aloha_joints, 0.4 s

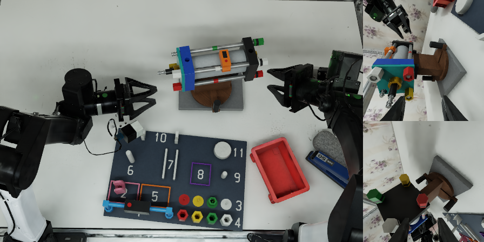R joints -8 91 59 -22 -43 73, 392 -250 155, 54 61 -58, -67 -11 -74, 35. L joints -15 115 45 53 61 94, 363 50 109, 21 -97 -14, -22 9 -97, 46. Camera -23 -23 990, 34 0 -94, 1 -100 1
[-0.263, 2.013, 0.783, 0.916, 1.070, 1.640, 0.51, -0.146, 1.591, 1.038, -0.392, -0.747, 1.267, 0.39]

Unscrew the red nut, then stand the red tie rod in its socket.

[-0.276, 2.093, 0.820, 1.197, 1.103, 1.851, 0.51, -0.146, 1.591, 1.038, -0.392, -0.747, 1.267, 0.40]
